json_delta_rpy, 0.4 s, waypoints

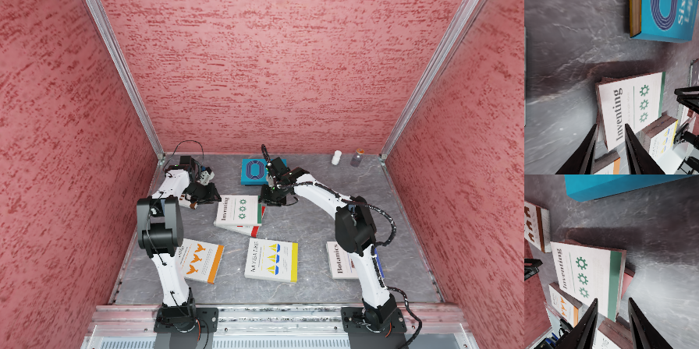R 405 51 81, 13 46 -88, 5 -89 -46, 38. L 414 250 84, 16 -48 -86, -10 -87 48, 35. Camera -139 71 925, 63 -1 -77, 0 -100 1

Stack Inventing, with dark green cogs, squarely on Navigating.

{"right": {"position": {"x": -12.5, "y": 7.1, "z": -23.4}, "rotation": {"roll": 0.2, "pitch": 0.1, "yaw": -0.1}, "grip": 0.40}, "left": {"position": {"x": -19.4, "y": -2.1, "z": -27.7}, "rotation": {"roll": -1.9, "pitch": 3.1, "yaw": -0.5}, "grip": 0.37}}
